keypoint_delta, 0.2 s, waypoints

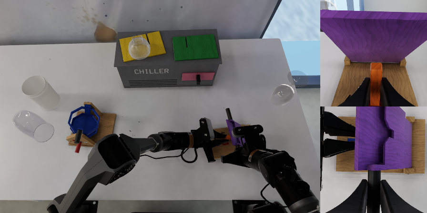R 234 723 184, -5 92 39, 99 1 11, 14. L 205 793 251, 95 29 11, 11 0 -99, 11. Camera 852, -4 90 44, 100 4 0

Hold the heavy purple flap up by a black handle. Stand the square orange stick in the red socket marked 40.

R500500500514500502486500498 L500500500504499475498499524
